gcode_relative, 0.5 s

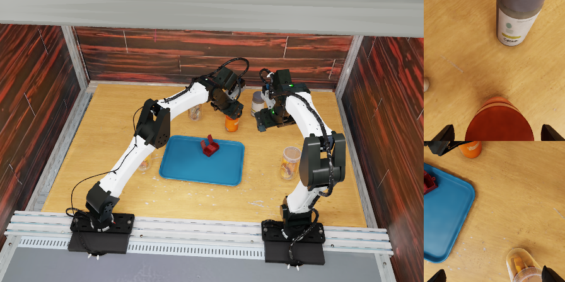R 300 -232 210, 40 14 -91, 35 -94 1, 83. L 490 -104 100, 45 -37 -81, -64 -77 0, 74. Camera -606 -72 1093, 68 3 -73, 5 -100 1

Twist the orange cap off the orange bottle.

T1 G91 G1 X0.0 Y0.0 Z0.0 A0.0 B0.0 C0.0 S81.6
T2 G91 G1 X-0.5 Y-0.3 Z-0.3 A0.0 B0.0 C-0.2 S40.4
